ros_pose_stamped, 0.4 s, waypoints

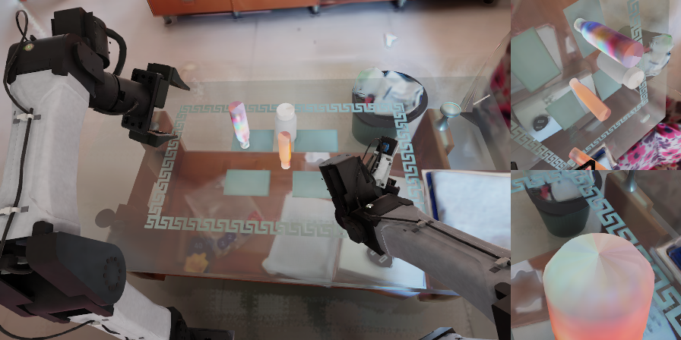R 348 -173 106, 73 -42 -54, -47 -88 5, 32. L 385 224 285, 45 -40 -79, 77 -28 58, 91. Camera -2 -1 700, 52 13 -84, 8 -99 -11
right_pose: {position: {x: 0.3477, y: -0.1735, z: 0.1061}, orientation: {x: 0.854, y: -0.202, z: 0.458, w: 0.140}}
right_gripper: {position: 0.0323}
left_pose: {position: {x: 0.3847, y: 0.2243, z: 0.2852}, orientation: {x: 0.794, y: 0.516, z: 0.084, w: 0.309}}
left_gripper: {position: 0.0910}

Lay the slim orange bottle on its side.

right_pose: {position: {x: 0.3641, y: -0.1504, z: 0.0995}, orientation: {x: 0.880, y: -0.327, z: 0.340, w: 0.051}}
right_gripper: {position: 0.0221}
left_pose: {position: {x: 0.3847, y: 0.2243, z: 0.2852}, orientation: {x: 0.795, y: 0.515, z: 0.085, w: 0.309}}
left_gripper: {position: 0.0913}
